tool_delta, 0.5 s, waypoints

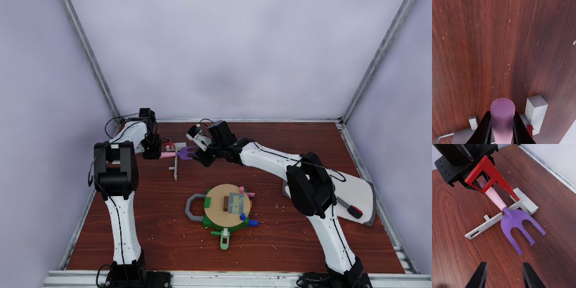R -87 730 588, -67 62 41, 52 0 85, 35. L -270 805 644, 1 97 26, -7 -26 96, 24. Camera 862, -1 75 66, 100 2 0

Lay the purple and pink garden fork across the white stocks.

R500499500501500500499 L508500501500502499476
